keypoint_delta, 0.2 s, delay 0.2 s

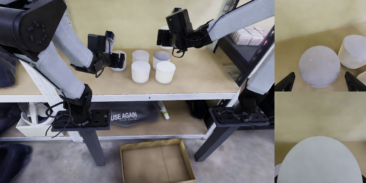R 162 316 672, -6 35 93, 100 4 5, 89. L -100 404 623, 27 43 86, 96 0 -30, 94. Camera 970, 2 72 69, 100 -3 0

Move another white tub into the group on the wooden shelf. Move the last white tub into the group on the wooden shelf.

R454512475519514496485503496 L490496468501518490492518492
